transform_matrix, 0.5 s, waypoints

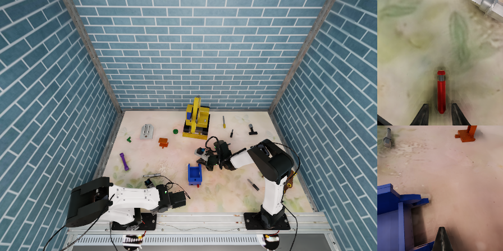R 306 -4 18, 20 79 -58, 97 -24 0, 0. L 95 211 15, 33 25 -91, 60 -80 0, 29. Camera -130 62 874, 64 -1 -77, 0 -100 1
right matrix: 0.141 0.970 0.200 0.306 0.561 -0.244 0.791 -0.004 0.816 0.001 -0.578 0.018; gripper: 0.000
left matrix: 0.725 0.603 0.333 0.095 0.550 -0.797 0.248 0.211 0.415 0.004 -0.910 0.015; gripper: 0.029

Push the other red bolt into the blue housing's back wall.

right matrix: 0.140 0.970 0.201 0.306 0.562 -0.245 0.790 -0.004 0.815 0.002 -0.579 0.018
left matrix: 0.724 0.597 0.346 0.097 0.545 -0.802 0.244 0.210 0.423 0.012 -0.906 0.015; gripper: 0.030
